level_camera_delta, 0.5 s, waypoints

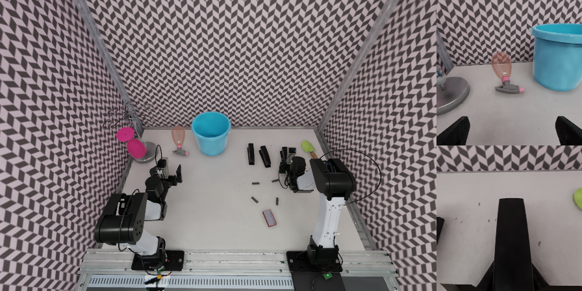R 362 872 606, 3 44 89, 100 0 -4, 31. L -243 752 494, 8 16 98, 100 2 -8, 93. Camera 885, -1 77 64, 100 2 0

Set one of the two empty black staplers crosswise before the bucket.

R492460378501469501487 L510507499499512501500
